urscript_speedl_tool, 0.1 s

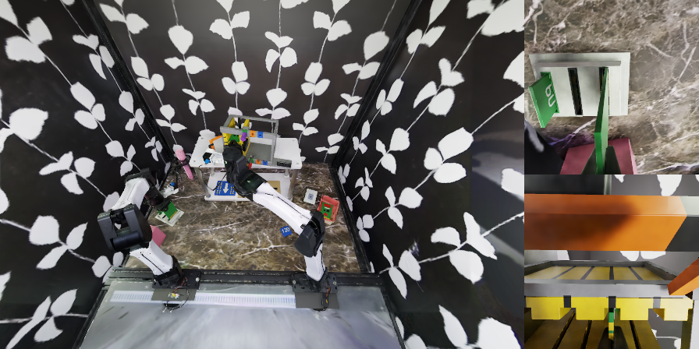R -109 468 555, -13 0 99, 0 -100 0, 3. L -474 796 425, 0 100 1, 91 0 -42, 3. Camera 908, 2 77 64, 100 -2 0

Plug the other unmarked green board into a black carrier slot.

speedl(in_tool([0.017, -0.005, -0.075, 0.00, 0.00, 0.00]), a=5) # right
rq_move(255) # right
speedl(in_tool([0.000, 0.000, 0.000, 0.00, 0.00, 0.00]), a=5) # left
rq_move(255) # left
